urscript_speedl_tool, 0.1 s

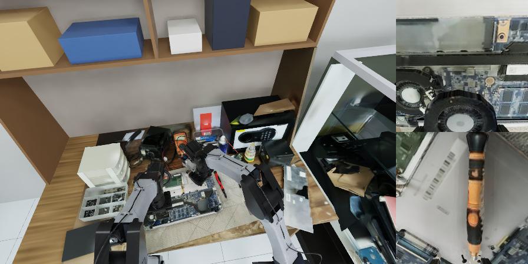R -21 811 451, -15 98 10, 66 2 75, 32. L -178 798 309, -1 100 -1, 97 1 23, 52. Camera 866, -2 73 69, 100 3 0

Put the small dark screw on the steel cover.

speedl(in_tool([-0.086, -0.064, 0.009, -0.04, -0.29, 0.60]), a=5) # right
rq_move(220) # right
speedl(in_tool([0.000, 0.000, 0.000, 0.00, 0.00, 0.00]), a=5) # left
rq_move(138) # left
